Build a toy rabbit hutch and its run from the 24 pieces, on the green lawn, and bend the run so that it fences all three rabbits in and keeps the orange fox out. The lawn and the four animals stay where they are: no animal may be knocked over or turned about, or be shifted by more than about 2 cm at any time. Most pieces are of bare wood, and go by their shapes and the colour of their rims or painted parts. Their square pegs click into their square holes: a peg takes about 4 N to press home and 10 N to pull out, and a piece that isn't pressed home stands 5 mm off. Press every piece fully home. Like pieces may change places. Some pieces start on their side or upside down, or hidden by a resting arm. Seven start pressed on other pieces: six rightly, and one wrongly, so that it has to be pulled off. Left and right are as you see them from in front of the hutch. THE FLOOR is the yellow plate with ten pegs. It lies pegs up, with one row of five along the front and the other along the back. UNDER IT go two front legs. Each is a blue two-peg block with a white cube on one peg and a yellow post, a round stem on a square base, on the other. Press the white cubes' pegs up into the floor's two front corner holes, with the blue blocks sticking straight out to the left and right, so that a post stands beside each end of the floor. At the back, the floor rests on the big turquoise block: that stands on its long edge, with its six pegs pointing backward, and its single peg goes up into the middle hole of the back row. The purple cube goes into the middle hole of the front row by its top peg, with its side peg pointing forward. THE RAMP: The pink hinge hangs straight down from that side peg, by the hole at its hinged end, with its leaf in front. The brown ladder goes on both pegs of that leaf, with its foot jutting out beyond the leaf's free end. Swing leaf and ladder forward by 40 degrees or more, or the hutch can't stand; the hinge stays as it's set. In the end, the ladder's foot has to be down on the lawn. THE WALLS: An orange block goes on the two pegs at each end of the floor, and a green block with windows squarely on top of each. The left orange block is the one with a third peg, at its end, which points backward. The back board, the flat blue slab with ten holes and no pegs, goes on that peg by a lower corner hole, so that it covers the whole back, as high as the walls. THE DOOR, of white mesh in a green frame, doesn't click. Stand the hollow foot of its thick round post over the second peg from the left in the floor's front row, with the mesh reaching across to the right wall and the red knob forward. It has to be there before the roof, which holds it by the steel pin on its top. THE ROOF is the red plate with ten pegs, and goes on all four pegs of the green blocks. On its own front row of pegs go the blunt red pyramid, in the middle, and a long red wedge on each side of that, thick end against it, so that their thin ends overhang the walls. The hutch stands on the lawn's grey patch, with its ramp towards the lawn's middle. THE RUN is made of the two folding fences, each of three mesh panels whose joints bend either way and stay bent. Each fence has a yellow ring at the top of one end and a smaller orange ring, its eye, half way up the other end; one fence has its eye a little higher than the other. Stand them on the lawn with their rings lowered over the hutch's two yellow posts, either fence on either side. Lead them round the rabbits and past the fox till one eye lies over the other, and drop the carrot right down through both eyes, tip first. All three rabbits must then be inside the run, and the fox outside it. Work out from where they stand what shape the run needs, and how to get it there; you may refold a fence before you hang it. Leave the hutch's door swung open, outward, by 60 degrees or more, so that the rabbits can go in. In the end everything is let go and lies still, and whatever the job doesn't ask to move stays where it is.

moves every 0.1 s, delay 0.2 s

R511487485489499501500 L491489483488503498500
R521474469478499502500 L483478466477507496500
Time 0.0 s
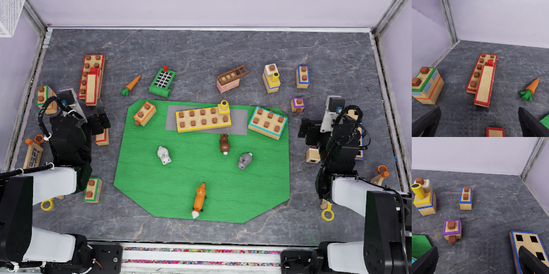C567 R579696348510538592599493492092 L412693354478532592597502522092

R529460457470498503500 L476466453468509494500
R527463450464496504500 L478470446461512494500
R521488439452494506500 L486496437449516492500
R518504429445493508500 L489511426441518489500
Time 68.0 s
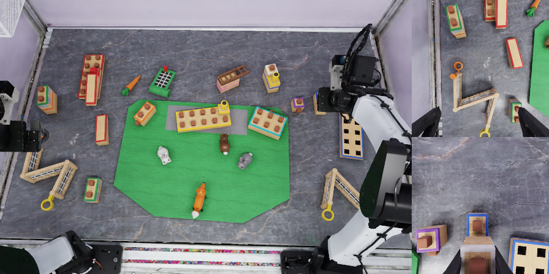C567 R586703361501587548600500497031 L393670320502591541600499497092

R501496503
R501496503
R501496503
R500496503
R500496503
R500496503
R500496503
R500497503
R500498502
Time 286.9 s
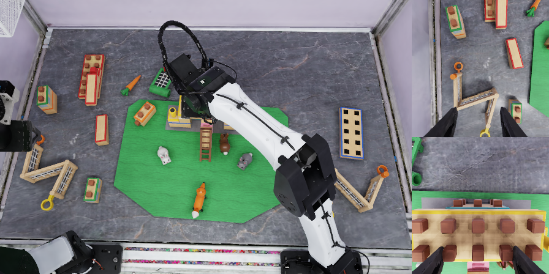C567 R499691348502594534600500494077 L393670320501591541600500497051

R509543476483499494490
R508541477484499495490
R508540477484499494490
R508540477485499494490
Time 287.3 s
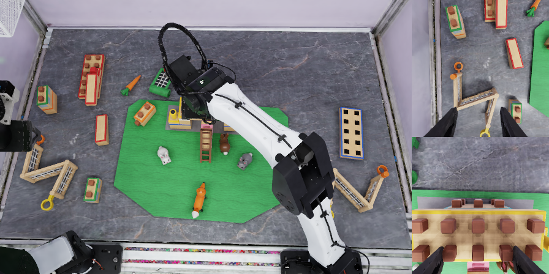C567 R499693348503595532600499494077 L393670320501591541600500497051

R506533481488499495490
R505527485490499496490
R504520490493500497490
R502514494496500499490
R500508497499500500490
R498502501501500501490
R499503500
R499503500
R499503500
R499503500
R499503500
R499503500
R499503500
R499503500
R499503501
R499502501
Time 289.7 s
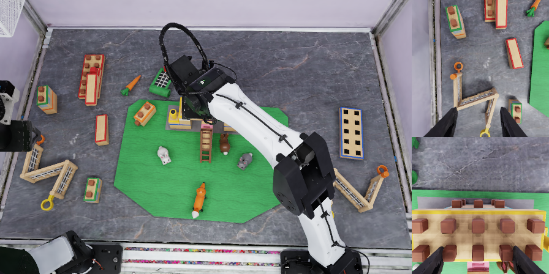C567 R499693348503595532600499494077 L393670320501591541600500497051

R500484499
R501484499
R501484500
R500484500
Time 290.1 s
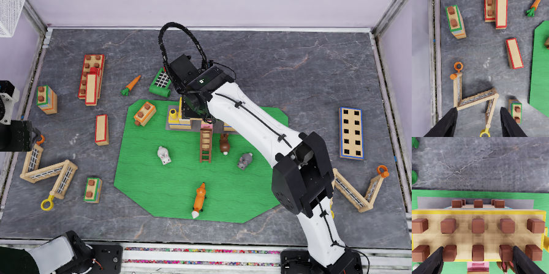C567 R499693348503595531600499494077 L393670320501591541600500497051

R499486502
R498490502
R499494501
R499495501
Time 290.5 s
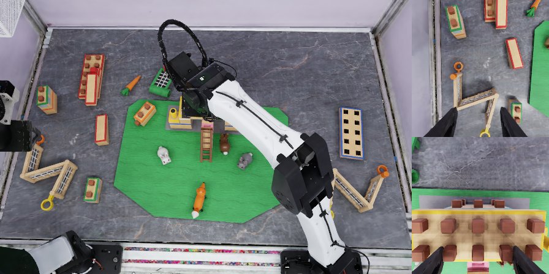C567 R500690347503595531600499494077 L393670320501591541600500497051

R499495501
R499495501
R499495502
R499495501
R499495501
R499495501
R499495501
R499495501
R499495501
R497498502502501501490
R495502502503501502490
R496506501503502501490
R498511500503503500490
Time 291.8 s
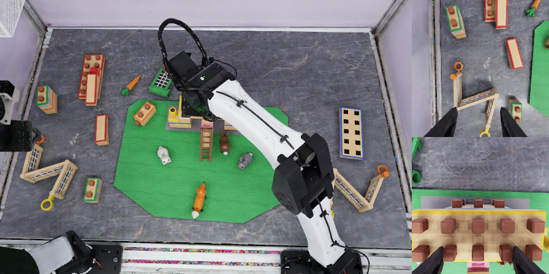C567 R499690348502595532600499494077 L393670320501591541600500497051

R500515498
R501516497
R502513498
R502508500
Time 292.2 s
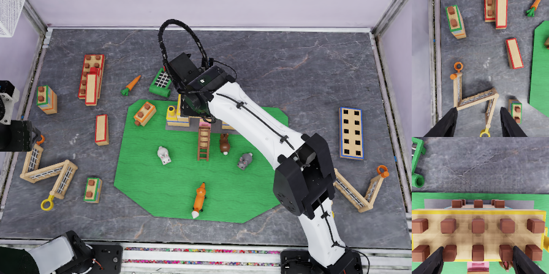C567 R498692348501594534600502493077 L393670320501591541600500497051

R502505500
R503504500
R503504500
R503504499
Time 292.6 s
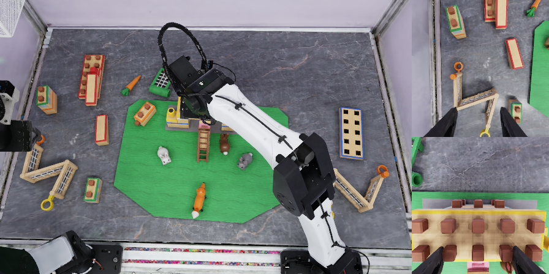C567 R498693348501594534600502493077 L393670320501591541600500497051

R503504499
R503504499
R503504499
R503503499
R502503499
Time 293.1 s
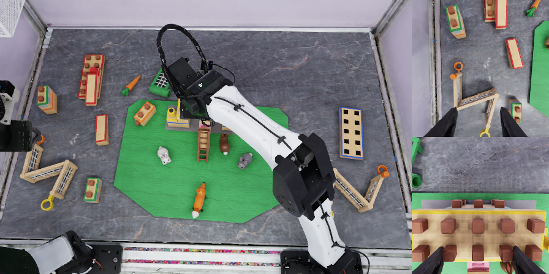C567 R498693348502594535600501492077 L393670320501591541600500497051

R501503499
R501503499
R501503499
R501503499
R501503499
R501503499
R501503499
R501502499
R501502499
R501502499
R500501499
R500499500500500500490
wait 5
R500499500500500500515
R500499500500500500515
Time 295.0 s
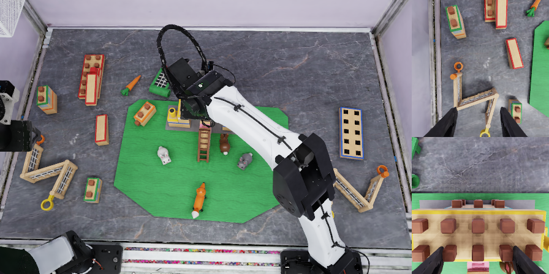C567 R499693348503593535600500491077 L393670320501591541600500497051

R500499500500500500514
hold
hold
hold
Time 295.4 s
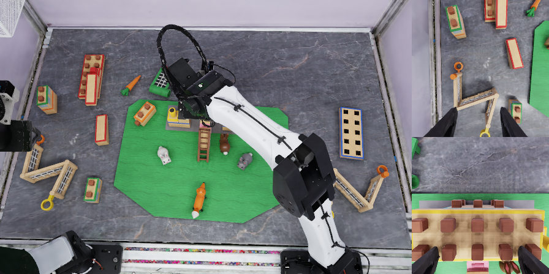C567 R499693348503593536600500491091 L393670320501591541600500497051

R501489496499500500500 L509510492498500499500
R503479491498500499500 L518519484495500498500
R504471492 L529532473492498497500
R505468492500500501500 L535538467490497498500
R522477489499498500500 L537542463489495500505
R539486485497497499500 L535544463489493501505
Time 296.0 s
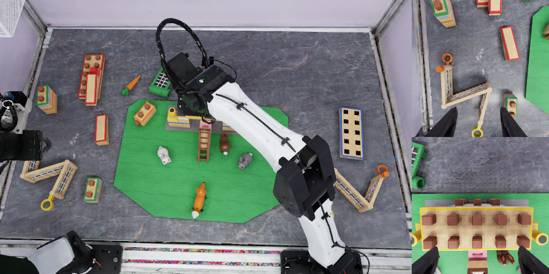C567 R499685348502593536600501491091 L402679313505594533600496496051

R559494479495495498500 L533541467491494502505
R569497480493494499500 L531538470492494503500
R571499480494493500500 L525532476495497504500
R567498480495492502500 L521527480496499504500
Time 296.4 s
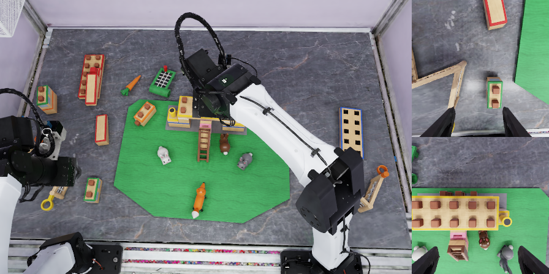C567 R516679341504594534600499491091 L415693300505598521600496496058

R564499479497490503500 L510523488498498504500
R562499480497489503500 L504521495499497503500
R562499481498488503500 L498515500500496502500
R561500482499487503500 L497508502501497502500
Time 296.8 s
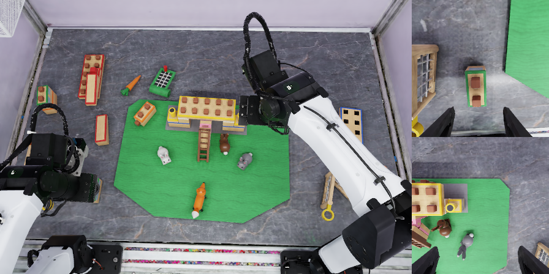C567 R542675333503595532600500492091 L421701294503599517600498493058

R561501480500486502500 L497503502501498502500
R560501480501485502500 L497503500
R559500482502485502500 L498503498
R559501482502486502500 L498503498
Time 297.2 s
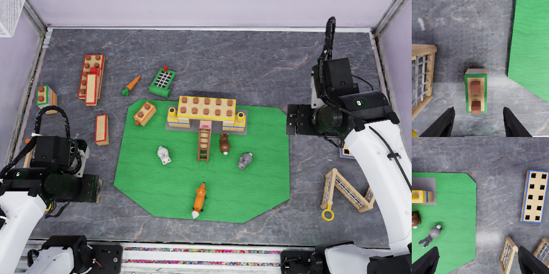C567 R567671326502594535600500494091 L421702295503598519600498495058

R556503483502488501500 L498503498
R552505483501490501500 L499502498
R540506486501492502500
R532506489501494503500
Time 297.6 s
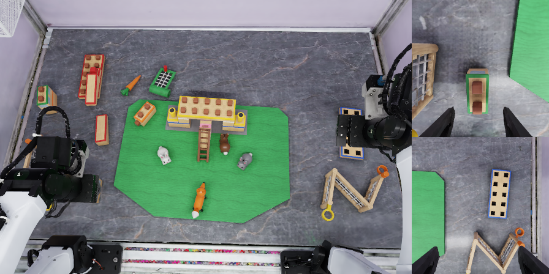C567 R588668320505592540600498493091 L421703295501598518600499496058

R513506495501493504500
R499506500500493505500
R491506503500492505500
R489506504500493505500
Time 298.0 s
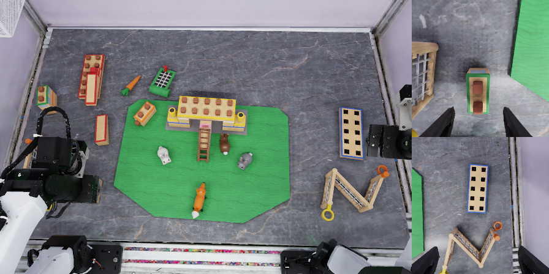C567 R602668315507591540600496491091 L420703295501598518600500496058

R490506504500494505500
R491506504500495505500
R492506504500496505500
R495507503499498504500
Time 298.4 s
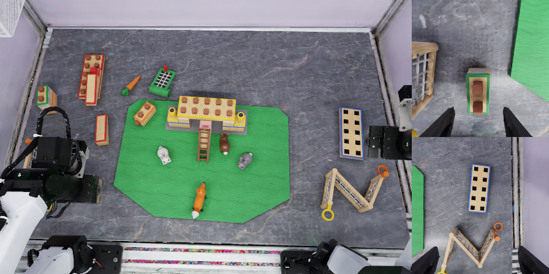C567 R601668315505591541600497495091 L420703295501598518600500496058

R497506501499499503500
R499505500
R499503499
R500502499
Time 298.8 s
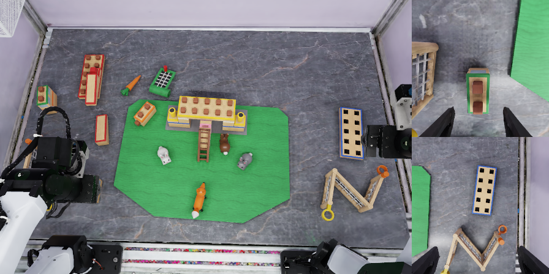C567 R599669316500591541600501498091 L420703295501598518600500496058

hold
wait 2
L499506506501500500500
L498511511503500500500
L498521512
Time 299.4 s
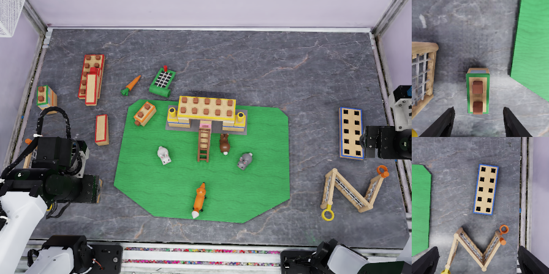C567 R599669316500591541600501498091 L420703295501598518600500496058

L498526511502500500500
L498524508501500500500
L498519506501501500500
L498509507
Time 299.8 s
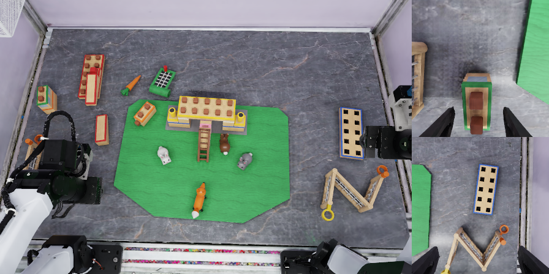C567 R599669316500591541600501498091 L420710294501599516600500496058

L498503508
L498500507
L498500505
L498500504
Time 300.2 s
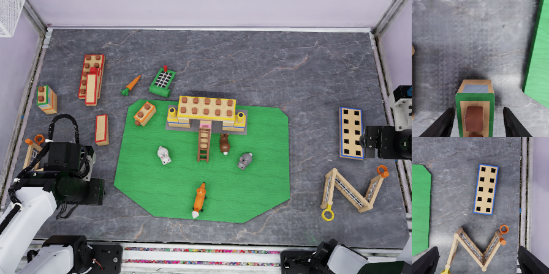C567 R599669316500591541600501498091 L420714295501599516600500496058

L498500503
L498500502
L499500502
hold
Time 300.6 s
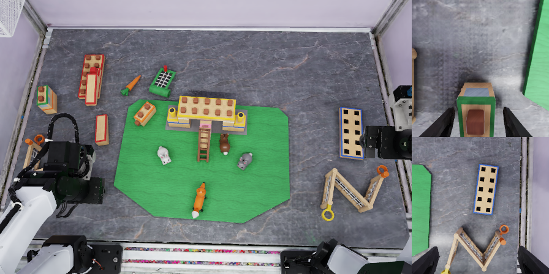C567 R599669316500591541600501498091 L420714296501599517600500495058

hold
hold
L500499500500499500460
L500499500500499500460
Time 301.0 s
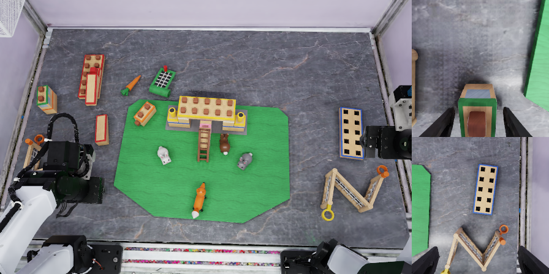C567 R599669316500591541600501497091 L420714296501599517600500495058

L500499500500499500461
L500499500500499500470
L500499500500500500470
L500499500500500500470
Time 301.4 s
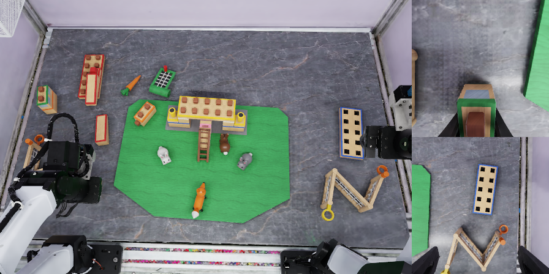C567 R599669316500591541600501497091 L420714296501599517600500495031

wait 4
L500488500
L501477500499500500490
L507468514500504500490
L513466525501507500490
L523470540499513500490
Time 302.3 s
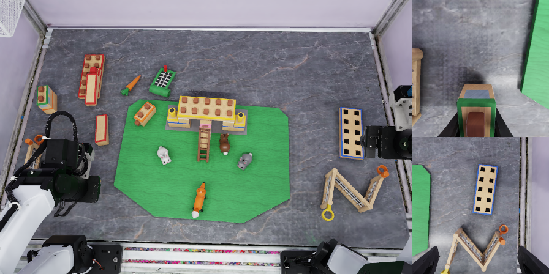C567 R599669316500591541600501497091 L420709298501598518600500495031

L529474549498517500490
L533477558498520501490
L534478561499523501490
L535481561499524501490
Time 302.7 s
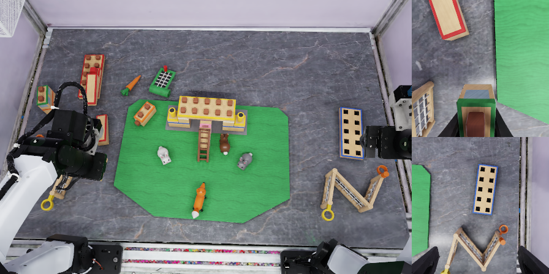C567 R599669316500591541600501497091 L429699314504598517598500480031

L535484558498525501490
L534489555498523500490
L533493552499521500490
L528502540498517499490
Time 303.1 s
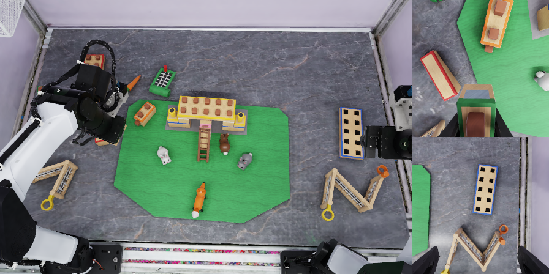C567 R599669316500591541600501497091 L440693337506598518591502459031

L524509530498515499490
L516510513497511499490
L511507503497507499490
L508503498498505499490
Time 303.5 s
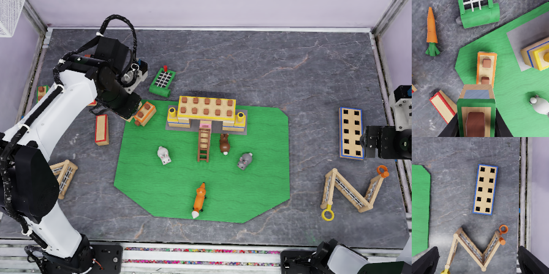C567 R599669316500591541600501497091 L447694349508598517585502447031

L508501499499504499490
L508501499499504499490
L508501500499503499490
L506502500
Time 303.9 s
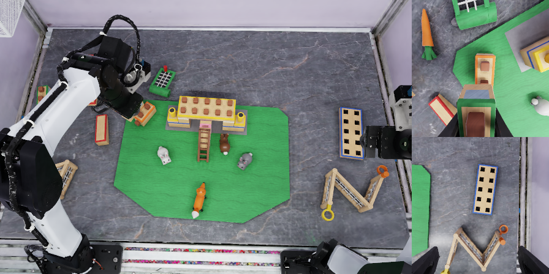C567 R599669316500591541600501497091 L447694349508598516584502446031

L504503500
L501502499
hold
hold
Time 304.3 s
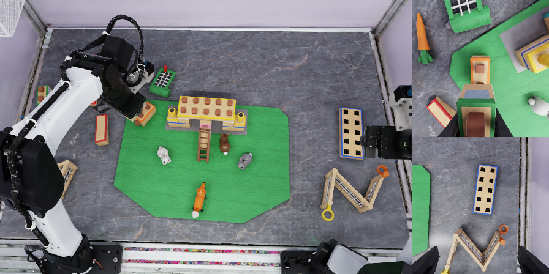C567 R599669316500591541600501497091 L449694349509598515583501444031

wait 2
L502494503
L504488506
L507494512
L508505513
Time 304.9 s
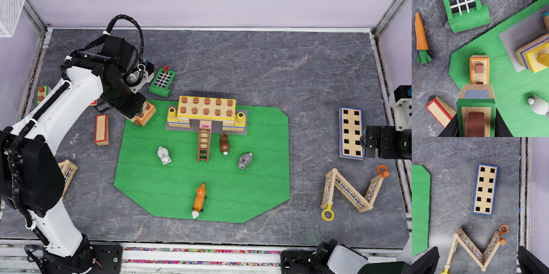C567 R599669316500591541600501497091 L449693349509598515583501444031

L506517509497500501490
L504522505497500501490
L502514503
L500505503
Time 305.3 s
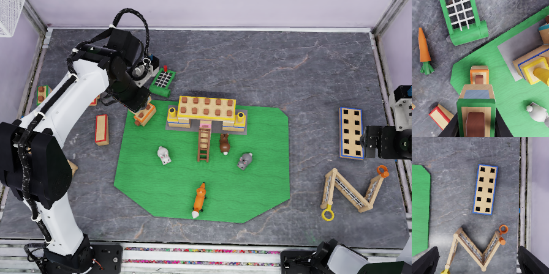C567 R599669316500591541600501497091 L452696353509599513582500442031

L500502503
L500502502
L500502502
L500502502
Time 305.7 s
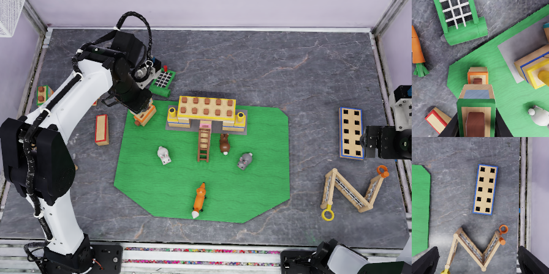C567 R599669316500591541600501497091 L452697353509599512582500442031

L499502501
L499502500
L499502499
L499502498
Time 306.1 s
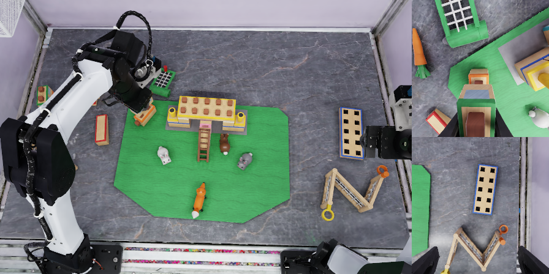C567 R599669316500591541600501497091 L453697354509599514582500442031

L499501498
hold
hold
hold
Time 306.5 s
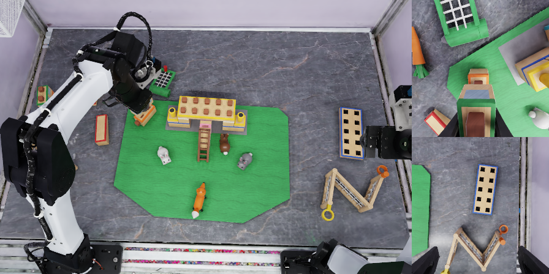C567 R599669316500591541600501497091 L453697353509599513582500443031

hold
L499503501
L499507501
L500509501
L500509501
L500509503
L500510502
